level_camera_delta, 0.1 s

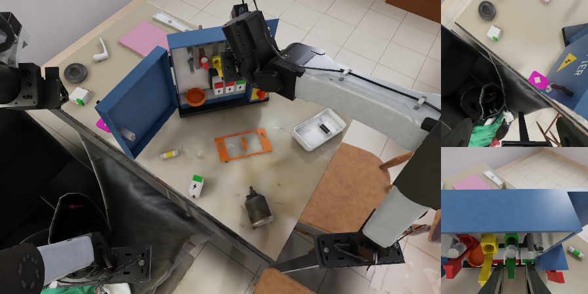R 47 467 491, -18 58 80, 97 -1 23, 25. L -325 389 305, -5 89 46, 100 1 8, 92. Camera 693, 2 88 47, 100 -2 0

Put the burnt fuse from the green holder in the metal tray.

R495505509500499501499 L500500500500500500500
